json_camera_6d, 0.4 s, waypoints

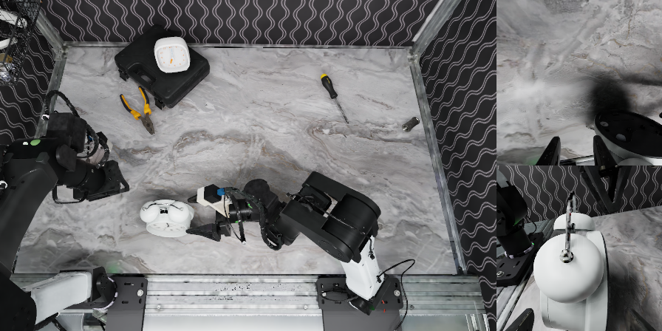R -135 121 784, -99 12 10, -5 -84 54, 77. L -304 55 766, 24 29 93, 95 -25 -17, 30. Camera 852, 1 -37 -93
{"right": {"position": [-0.135, 0.121, 0.784], "rotation": [-0.149, -0.531, -0.834, -0.047, -0.839, 0.543], "gripper": 0.077}, "left": {"position": [-0.304, 0.055, 0.766], "rotation": [-0.182, -0.924, 0.337, 0.953, -0.250, -0.172], "gripper": 0.030}}

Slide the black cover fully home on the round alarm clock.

{"right": {"position": [-0.098, 0.120, 0.772], "rotation": [-0.161, -0.529, -0.833, -0.072, -0.836, 0.544], "gripper": 0.078}, "left": {"position": [-0.304, 0.055, 0.766], "rotation": [-0.182, -0.924, 0.335, 0.953, -0.250, -0.172], "gripper": 0.030}}
